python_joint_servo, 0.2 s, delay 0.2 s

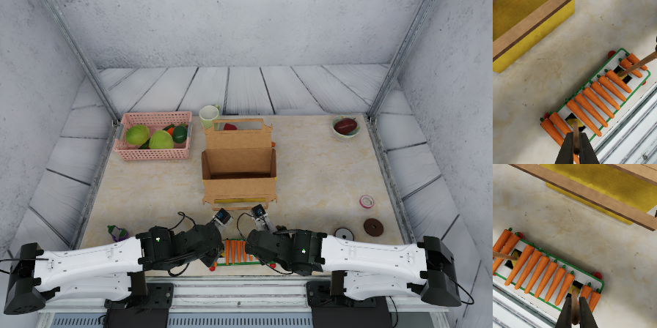R joints 77 63 45 -44 27 41, 134 -70 149, 54 30 -79, 49 -87 0, 7. L joints -73 61 43 -39 -17 -26, 127 58 145, 43 -41 -81, -67 -74 2, 7. Camera -140 -36 950, 55 1 -83, 0 -100 -2
right.servo_j([1.341, 1.102, 0.794, -0.772, 0.466, 0.711])
right.gripper.move(0.007)
left.servo_j([-1.268, 1.067, 0.752, -0.681, -0.295, -0.448])
left.gripper.move(0.007)

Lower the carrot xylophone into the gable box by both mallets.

right.servo_j([1.341, 1.101, 0.793, -0.771, 0.466, 0.711])
right.gripper.move(0.000)
left.servo_j([-1.296, 1.069, 0.746, -0.682, -0.353, -0.494])
left.gripper.move(0.000)
